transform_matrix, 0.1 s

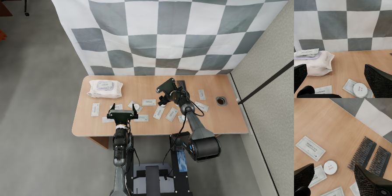R 258 -91 137, 50 19 -85, 57 -81 15, 68. L 179 161 154, 97 2 -24, 1 -100 -7, 100. Camera -174 29 940, 46 0 -89, -1 -100 0
right matrix: 0.653 0.570 0.499 0.258 0.559 -0.807 0.190 -0.091 0.511 0.155 -0.845 0.137; gripper: 0.068
left matrix: 0.239 0.006 0.971 0.179 -0.070 -0.997 0.023 0.161 0.968 -0.074 -0.238 0.154; gripper: 0.100

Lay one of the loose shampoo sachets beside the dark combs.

right matrix: 0.566 0.727 0.389 0.269 0.724 -0.664 0.186 -0.069 0.394 0.176 -0.902 0.123; gripper: 0.067
